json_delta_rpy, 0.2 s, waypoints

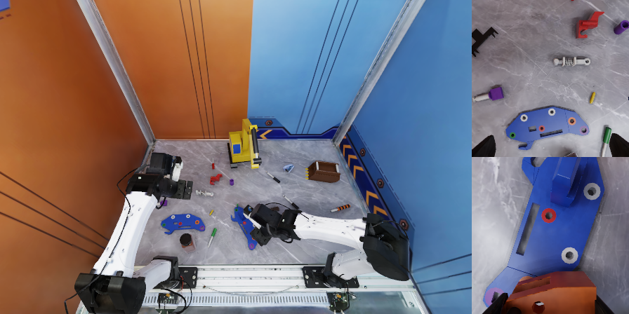R 165 -40 49, 26 29 -92, 75 -67 0, 65. L 267 278 217, 46 -7 -88, -14 -99 1, 95. Camera -128 55 874, 65 0 -76, 0 -100 0

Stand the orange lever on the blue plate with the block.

{"right": {"position": {"x": -0.7, "y": -0.3, "z": -3.6}, "rotation": {"roll": -0.7, "pitch": 0.3, "yaw": 0.0}, "grip": 0.25}, "left": {"position": {"x": 0.2, "y": 0.0, "z": 0.3}, "rotation": {"roll": 0.0, "pitch": -0.1, "yaw": 0.0}}}
